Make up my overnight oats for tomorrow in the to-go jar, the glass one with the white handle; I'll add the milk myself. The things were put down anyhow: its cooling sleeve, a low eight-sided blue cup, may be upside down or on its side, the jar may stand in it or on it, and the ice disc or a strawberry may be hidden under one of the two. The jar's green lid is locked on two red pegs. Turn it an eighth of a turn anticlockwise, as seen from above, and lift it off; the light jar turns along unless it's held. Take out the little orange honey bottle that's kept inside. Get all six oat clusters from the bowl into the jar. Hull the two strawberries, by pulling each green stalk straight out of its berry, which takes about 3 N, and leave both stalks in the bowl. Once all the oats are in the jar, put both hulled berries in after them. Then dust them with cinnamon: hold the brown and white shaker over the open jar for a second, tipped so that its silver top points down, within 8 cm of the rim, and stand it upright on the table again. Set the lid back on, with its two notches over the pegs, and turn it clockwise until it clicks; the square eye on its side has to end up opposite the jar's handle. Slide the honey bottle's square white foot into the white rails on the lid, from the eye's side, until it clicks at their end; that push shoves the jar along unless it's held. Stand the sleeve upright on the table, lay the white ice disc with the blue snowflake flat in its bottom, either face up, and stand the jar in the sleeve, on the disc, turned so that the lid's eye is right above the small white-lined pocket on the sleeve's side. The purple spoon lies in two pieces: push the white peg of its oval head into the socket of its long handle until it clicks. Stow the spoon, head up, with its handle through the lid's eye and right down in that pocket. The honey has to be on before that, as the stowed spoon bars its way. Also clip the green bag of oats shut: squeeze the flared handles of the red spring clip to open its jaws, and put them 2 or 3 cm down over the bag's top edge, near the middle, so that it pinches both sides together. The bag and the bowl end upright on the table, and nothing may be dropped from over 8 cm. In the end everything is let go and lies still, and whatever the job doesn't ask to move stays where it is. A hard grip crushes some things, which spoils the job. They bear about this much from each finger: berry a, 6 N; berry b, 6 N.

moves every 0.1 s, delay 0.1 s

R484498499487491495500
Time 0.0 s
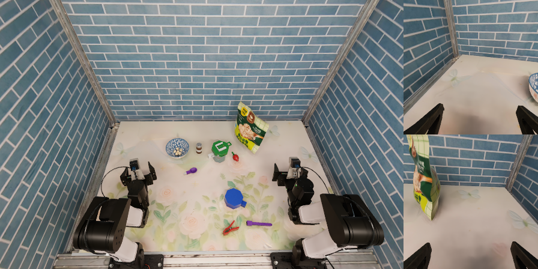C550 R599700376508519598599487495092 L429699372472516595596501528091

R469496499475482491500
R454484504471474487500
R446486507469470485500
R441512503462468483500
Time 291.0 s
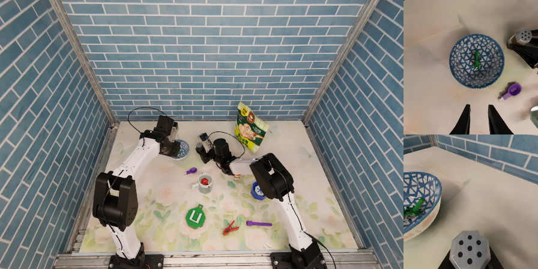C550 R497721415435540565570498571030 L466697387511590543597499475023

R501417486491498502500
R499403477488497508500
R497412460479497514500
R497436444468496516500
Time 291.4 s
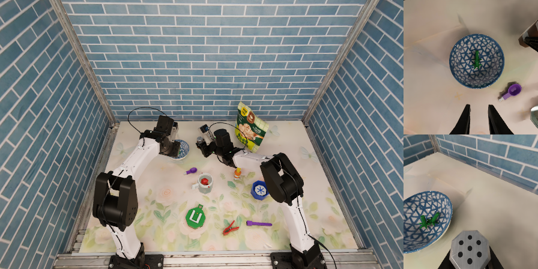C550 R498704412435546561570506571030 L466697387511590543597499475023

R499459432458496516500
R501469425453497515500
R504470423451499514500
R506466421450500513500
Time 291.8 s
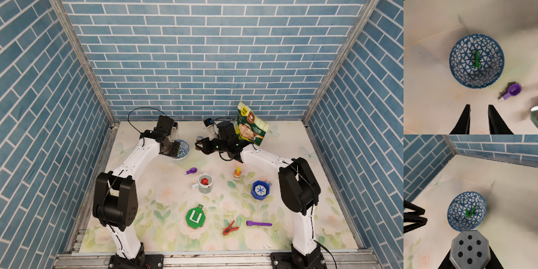C550 R497691397428554543567540563030 L466697387511590543597499475023

R508463420450501512500
R509462420450502511500
R509464424450503510500
R509465427451504509500
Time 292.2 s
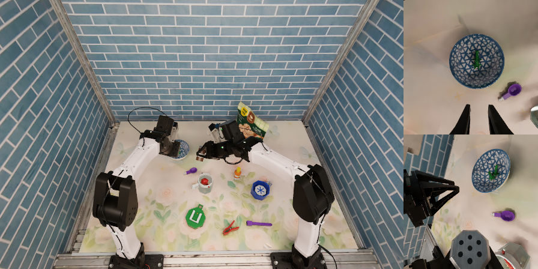C550 R499686376423562518564570532030 L466697387511590543597499475023

R506472444451505507500
R505478459451505506500
R503485472451505505500
R502497479450505503500
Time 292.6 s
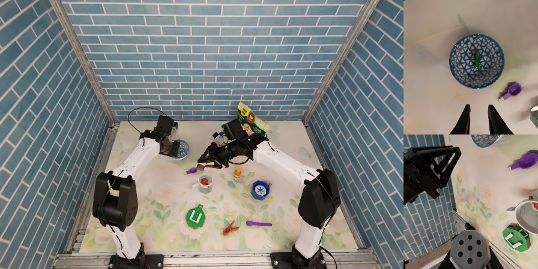C550 R499680361420560496561579494030 L466697387511590543597499475023

R505509483447506501500
R506511484447507500500
R505507485448507501500
R504503487449507502500
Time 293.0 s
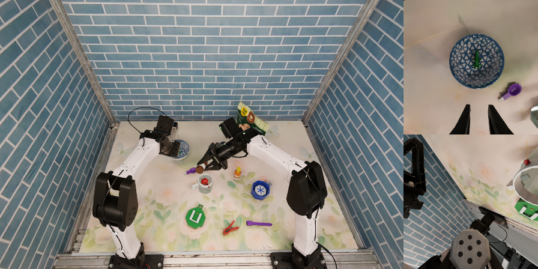C550 R499685357420555475559566453030 L466697387511590543597499475023

R503502490450508502500
R504503492450508501500
R504500494449508500500
R504496496449509500500
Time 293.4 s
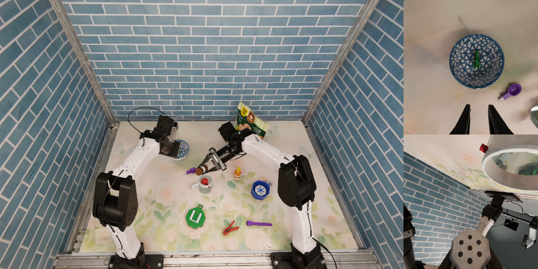C550 R499690355418542461555536425030 L466697387511590543597499475023

R504490495462506502500
R505486494475504503500
R504484494485502504500
R504485495490501503500
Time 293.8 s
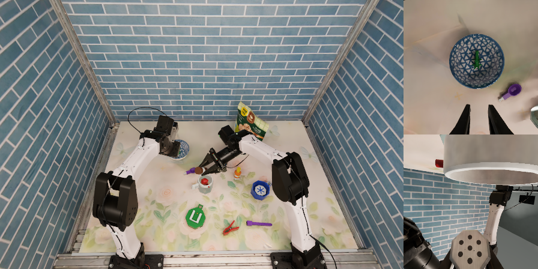C550 R499690354416531455550511414030 L466697387511590543597499475023

R504487496492501503500
R505488496493501503500
R504488496494500503500
R504489496494500503500
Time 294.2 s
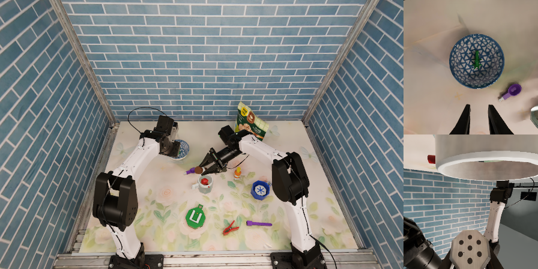C550 R499690354416530455549508413030 L466697387511590543597499475023

R504489496495500504500
R505490496495500504500
R505490496495500503500
R504491496495500503500
R504491496495500503500
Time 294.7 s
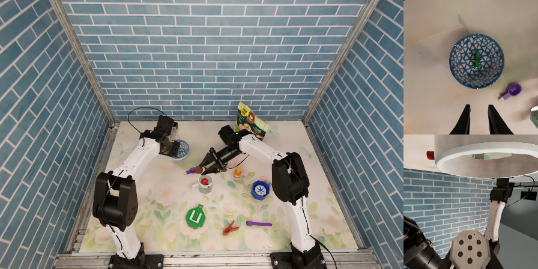C550 R499689354416530455549507413030 L466697387511590543597499475023

R504491497495500503500
R504491497495500503500
R504491497495500504500
R504491496495500504500
R505491496495500503500
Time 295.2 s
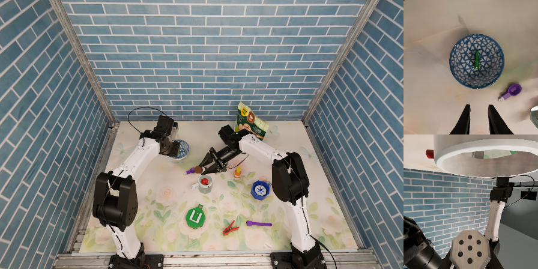C550 R499689354416530455549507413030 L466697387511590543597499475023

R505492496495500503500
R505492496495500503500
R504492497495500503500
R504492497495500503500
R504492497495500503500
R504492497495500504500
R504492497495500504500
R504492497496500503500
R504494498497500503500
R504494498497501502500
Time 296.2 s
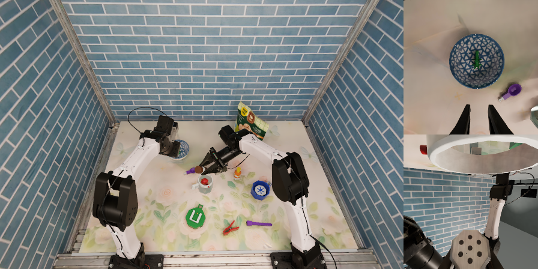C550 R499688353416528454549506413030 L466697387511590543597499475023

R504494498497501503500
R503494498497500503500
R504494497497500502500
R504494497497500502500
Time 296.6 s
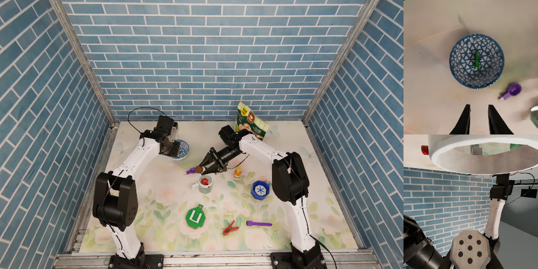C550 R499688354416528454549506413030 L466697387511590543597499475023

R504494498497500502500
R503494498498500502500
R503494498498500502500
R503494498498501502500
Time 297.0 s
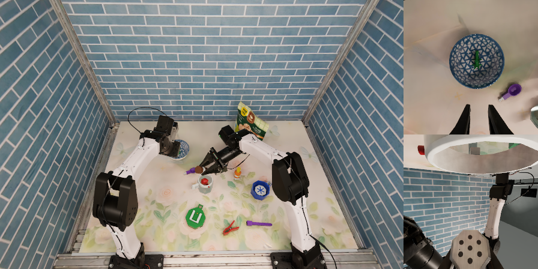C550 R499688353416528454549505413030 L466697387511590543597499475023

R503494498498501502500
R503494498498500502500
R504494497497500502500
R504489497513498502500
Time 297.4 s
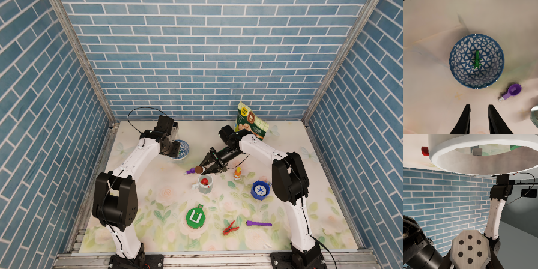C550 R499689354416528454549506413030 L466697387511590543597499475023

R503485497528495503500
R503479498541493503500
R504470498550491504500
R503464497555490505500
